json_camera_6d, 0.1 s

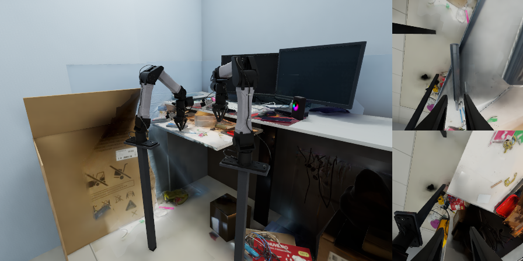R 133 -65 1138, 0 95 31, 40 -29 87, 42. L -103 -15 1410, 2 95 31, 42 -29 86, 27. Camera 450, -2 -95 -31
{"right": {"position": [0.133, -0.065, 1.138], "rotation": [-0.918, -0.127, 0.375, 0.396, -0.287, 0.872], "gripper": 0.042}, "left": {"position": [-0.103, -0.015, 1.410], "rotation": [-0.909, -0.115, 0.401, 0.417, -0.285, 0.863], "gripper": 0.027}}

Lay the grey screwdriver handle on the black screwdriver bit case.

{"right": {"position": [0.133, -0.065, 1.138], "rotation": [-0.919, -0.125, 0.373, 0.394, -0.288, 0.873], "gripper": 0.042}, "left": {"position": [-0.103, -0.005, 1.412], "rotation": [-0.914, -0.114, 0.390, 0.406, -0.281, 0.869], "gripper": 0.026}}
